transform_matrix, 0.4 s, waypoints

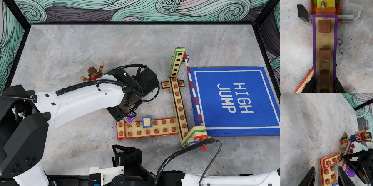R 101 82 106, 59 58 -57, 72 -4 70, 40. L 262 73 64, 19 16 -97, 66 -75 0, 31. Camera -3 7 717, 45 0 -89, 0 -100 0
right matrix: -0.377 0.717 0.587 0.101 0.815 -0.045 0.578 0.082 0.440 0.696 -0.567 0.106; gripper: 0.040
left matrix: 0.725 0.663 0.187 0.262 0.643 -0.749 0.161 0.073 0.247 0.003 -0.969 0.064; gripper: 0.031

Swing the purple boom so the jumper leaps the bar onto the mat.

right matrix: -0.377 0.717 0.587 0.101 0.815 -0.046 0.578 0.082 0.441 0.696 -0.567 0.106
left matrix: 0.927 0.285 0.246 0.258 0.275 -0.959 0.073 0.078 0.257 0.000 -0.966 0.064; gripper: 0.017
